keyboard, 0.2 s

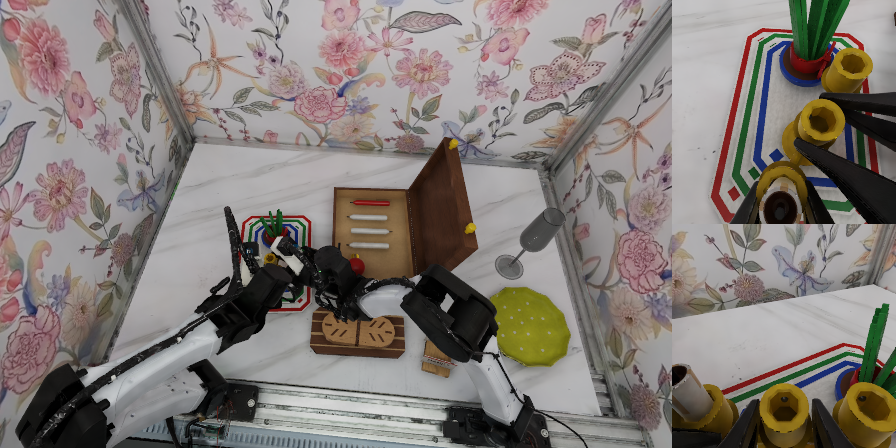R -137 803 412, -89 22 41, 42 1 91, 34. L -162 800 362, -8 68 72, 99 0 12, 27. Camera 899, 1 84 54, 100 -2 0

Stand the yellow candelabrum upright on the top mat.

R> x22 L> x12
